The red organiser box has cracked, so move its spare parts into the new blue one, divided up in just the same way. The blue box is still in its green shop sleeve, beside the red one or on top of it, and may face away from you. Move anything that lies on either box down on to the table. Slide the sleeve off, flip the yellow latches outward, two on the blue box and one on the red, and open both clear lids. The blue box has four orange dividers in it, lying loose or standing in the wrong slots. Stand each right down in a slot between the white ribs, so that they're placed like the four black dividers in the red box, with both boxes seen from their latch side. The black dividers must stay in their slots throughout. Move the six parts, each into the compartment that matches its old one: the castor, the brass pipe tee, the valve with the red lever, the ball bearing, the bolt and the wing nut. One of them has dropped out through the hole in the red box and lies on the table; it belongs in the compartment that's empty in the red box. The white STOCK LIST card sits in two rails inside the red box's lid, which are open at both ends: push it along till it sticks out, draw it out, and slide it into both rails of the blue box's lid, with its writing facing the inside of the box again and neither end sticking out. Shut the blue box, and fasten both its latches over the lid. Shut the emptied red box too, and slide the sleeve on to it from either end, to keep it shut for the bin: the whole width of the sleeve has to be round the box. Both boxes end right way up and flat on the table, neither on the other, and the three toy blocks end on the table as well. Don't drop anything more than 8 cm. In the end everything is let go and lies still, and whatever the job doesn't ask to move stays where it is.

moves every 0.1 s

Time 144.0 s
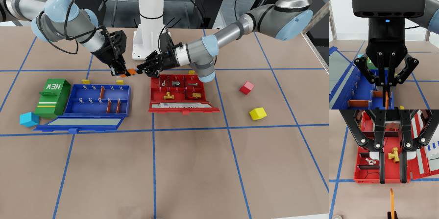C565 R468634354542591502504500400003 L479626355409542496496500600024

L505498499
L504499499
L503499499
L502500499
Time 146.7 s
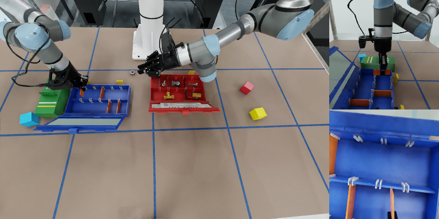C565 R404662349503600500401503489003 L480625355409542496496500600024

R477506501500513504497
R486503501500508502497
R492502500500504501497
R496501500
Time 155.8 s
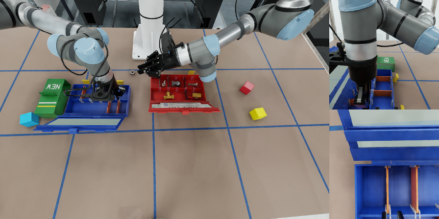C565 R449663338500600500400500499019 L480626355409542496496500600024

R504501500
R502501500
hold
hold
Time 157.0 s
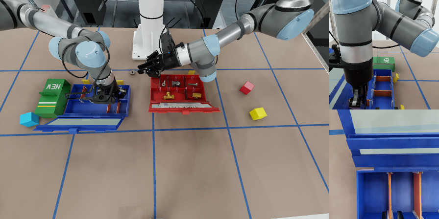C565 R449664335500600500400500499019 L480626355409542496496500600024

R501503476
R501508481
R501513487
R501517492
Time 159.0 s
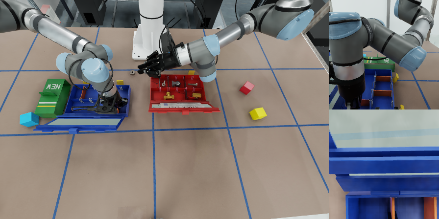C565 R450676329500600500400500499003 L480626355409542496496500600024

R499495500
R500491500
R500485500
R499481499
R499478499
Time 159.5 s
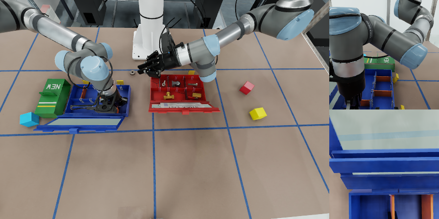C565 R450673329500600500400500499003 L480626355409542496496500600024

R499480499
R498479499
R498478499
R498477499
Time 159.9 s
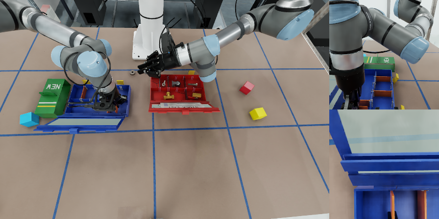C565 R450668329500600500400500499003 L480626355409542496496500600024

R498479499
R498485499
R498490499
R499494500
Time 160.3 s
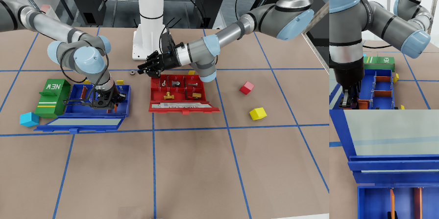C565 R450664329500600500400500499003 L480626355409542496496500600024

R499497500
hold
hold
hold
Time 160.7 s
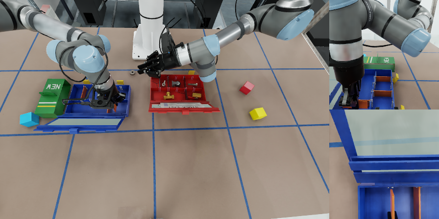C565 R450663329500600500400500499003 L480626355409542496496500600024

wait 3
R492503513
R475504542
R458502570
R454499578
R463497563
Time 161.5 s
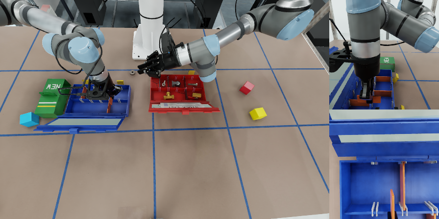C565 R442664342500600500400500499003 L480626355409542496496500600024

R476496542
R487497524
R494498512
R498499506
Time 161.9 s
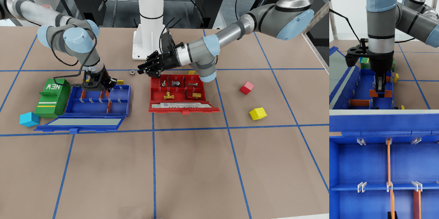C565 R437663349500600500400500499003 L480626355409542496496500600024

R500499503
hold
hold
hold
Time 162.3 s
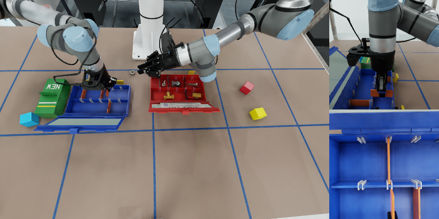C565 R437663350500600500400500499003 L480626355409542496496500600024

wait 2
R501503499
R501506500
R501507500
R501508500
R500508500
R500508500
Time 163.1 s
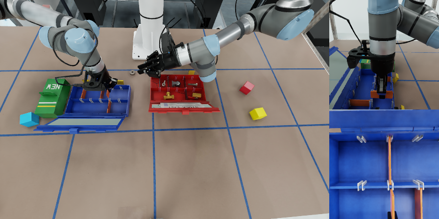C565 R437664350500600500400500499003 L480626355409542496496500600024

R500508500
R500506500
R500505500
R500504501
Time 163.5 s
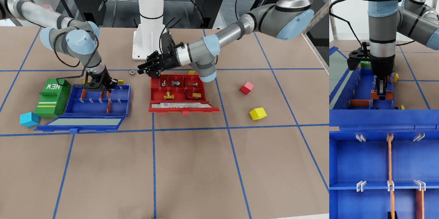C565 R437666350500600500400500499003 L480626355409542496496500600024

R500503502
R500503502
R499503502
R499502501
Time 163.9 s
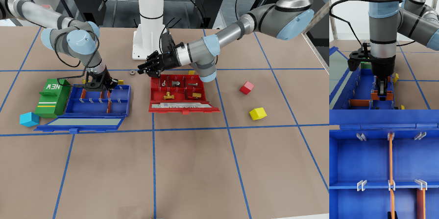C565 R437666351501600500400501499003 L480626355409542496496500600024

R498503501
R498503501
R498504500
R499504500
R499504500
R500503500
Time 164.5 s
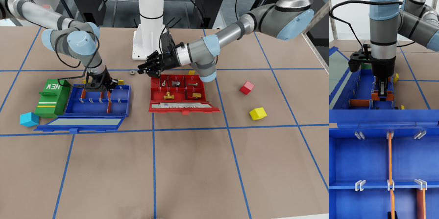C565 R437667351500600500400500499003 L480626355409542496496500600024

R500503500
R500503500
R500503500
R500503500
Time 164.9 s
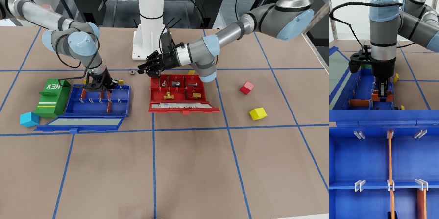C565 R437668351500600500400500499003 L480626355409542496496500600024

R500503500
R500503500
R500503500
R500503500
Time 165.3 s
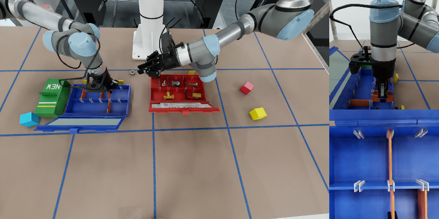C565 R437669351500600500400500499003 L480626355409542496496500600024

R500502500
hold
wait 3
R500503500
R500506499
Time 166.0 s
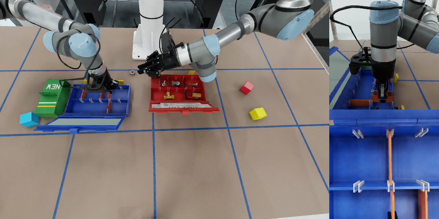C565 R437670351500600500400500499003 L480626355409542496496500600024

R500509499
R500511499
R500512499
R500512500
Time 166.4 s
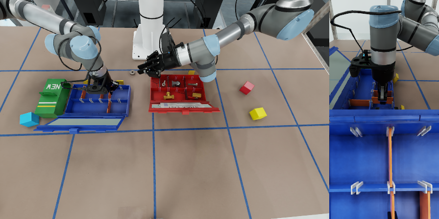C565 R437672351500600501400500499003 L480626355409542496496500600024

R501511500
R501509500
R501507499
R501506499
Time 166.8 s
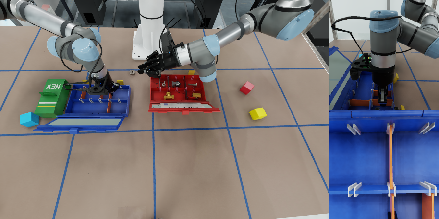C565 R437675351500600501400500499003 L480626355409542496496500600024

R501504499
R501502499
R501501500
hold
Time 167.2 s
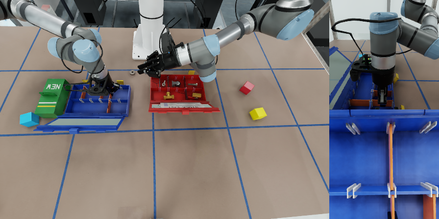C565 R437675351500600500400500499003 L480626355409542496496500600024

R501499500501500500516
R500499500501500500516
R500499500501500500516
R499499499500500500516
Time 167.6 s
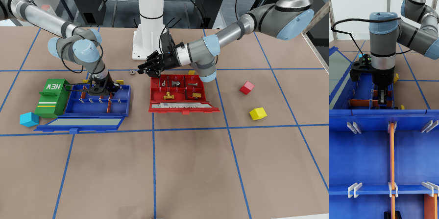C565 R437675351500600501400500499016 L480626355409542496496500600024

R499493499500500501506
R499487499
R500481499
R501477500
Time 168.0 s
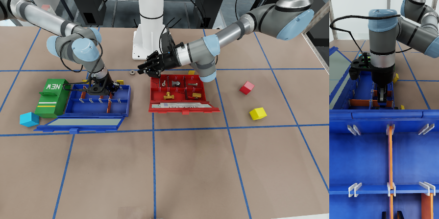C565 R437673351500600501400500499019 L480626355409542496496500600024

R501480500
R501479500
R500479500
R500477500
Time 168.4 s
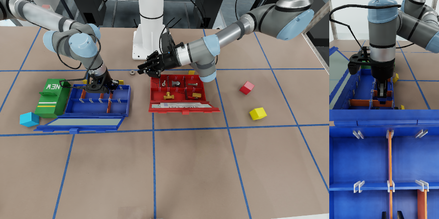C565 R437668351499600501400499499019 L480626355409542496496500600024

R500476500
R500480500
R500485500
R500491500
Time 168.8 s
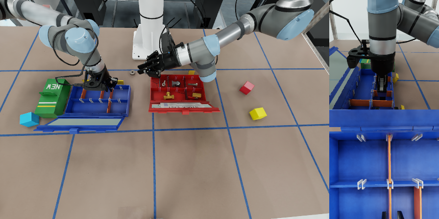C565 R437663351499600501400499499019 L480626355409542496496500600024

R500494501
R500497501
R500498501
hold
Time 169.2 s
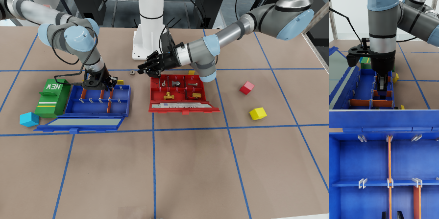C565 R437662351500600501400500499019 L480626355409542496496500600024

hold
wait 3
R487502503
R463504510
R452503514499499499500
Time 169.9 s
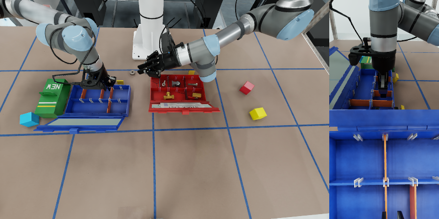C565 R434663352499600501400499499019 L480626355409542496496500600024

R457502512
R469501508
R483500504
R492500502
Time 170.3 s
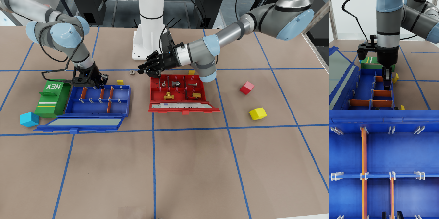C565 R425663354500600500400500498019 L480626355409542496496500600024

R497499500
hold
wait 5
R500503495
R500505489
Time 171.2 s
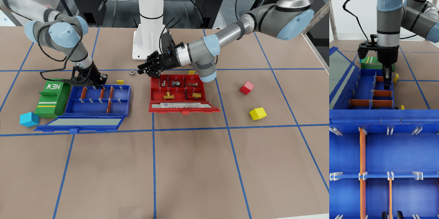C565 R425663354500600500400500498019 L480626355409542496496500600024

R500507486
R499512488
R499517491
R499521495
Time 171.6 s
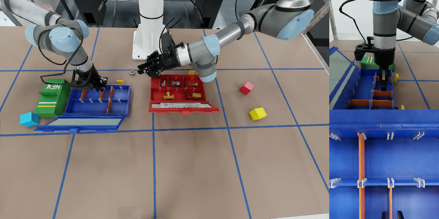C565 R425665351500600500400500498019 L480626355409542496496500600024

R499523497
R500525499
R500526500
R500522501
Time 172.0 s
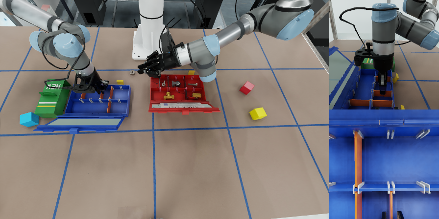C565 R424671350501600500400501498019 L480626355409542496496500600024

R500519501
R500517501
R500512501
R500509501
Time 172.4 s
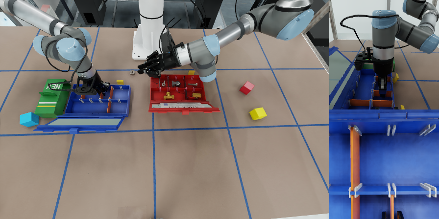C565 R425675350501600500400501498019 L480626355409542496496500600024

R500505501
R500503501
R500502501500500501481
R500501501500500501481
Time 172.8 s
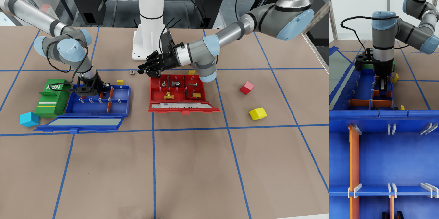C565 R425675350500600500400500498019 L480626355409542496496500600024

R500501501500500501481
hold
R499500500500500500493
hold
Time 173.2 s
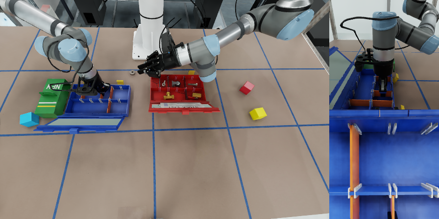C565 R425675351500600500400500498003 L480626355409542496496500600024

R499496500
R499492500
R499486500
R500480500
R500477499
R500475499
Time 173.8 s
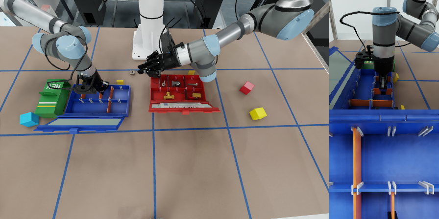C565 R425672351500600500400500498003 L480626355409542496496500600024

R499476499
R494481499
R490486499
R486491499
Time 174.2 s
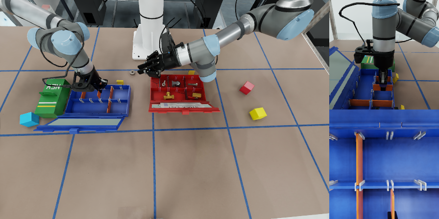C565 R424667351500600500400500498003 L480626355409542496496500600024

R484494499
R484496499
R485497498
R488497498
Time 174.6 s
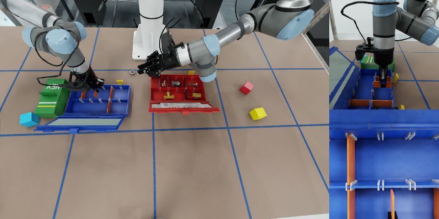C565 R420666350500600500400500498003 L480626355409542496496500600024

R489497498
R490497499
R490497499
R491498499
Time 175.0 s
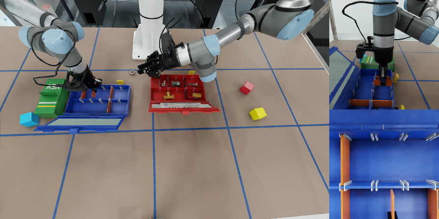C565 R418666350500600500400500498003 L480626355409542496496500600024

R491498499
R492498499
R493498499
R494498499
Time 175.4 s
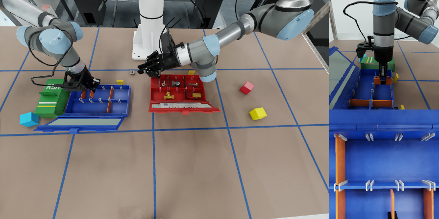C565 R416666350500600500400500498003 L480626355409542496496500600024

R495498499
R495498499
R495498499
R495497499
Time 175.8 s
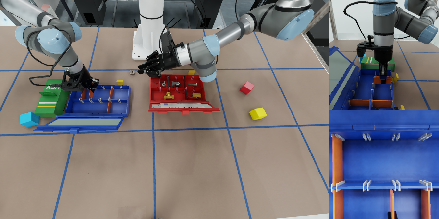C565 R414666350500600500400500498003 L480626355409542496496500600024

R496497499
R496497499
R496498499
R496498499
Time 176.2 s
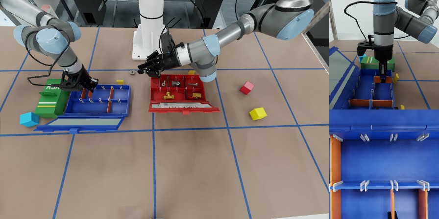C565 R413666350500600500400500498003 L480626355409542496496500600024

R496498499
R496498499
R496498499
R497498499
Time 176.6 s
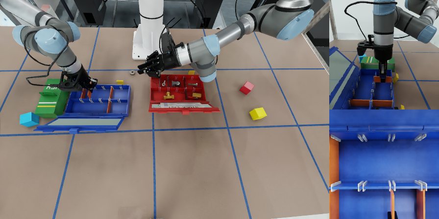C565 R413666350500600500400500498003 L480626355409542496496500600024

R498498499
R499498499
R499498499
hold
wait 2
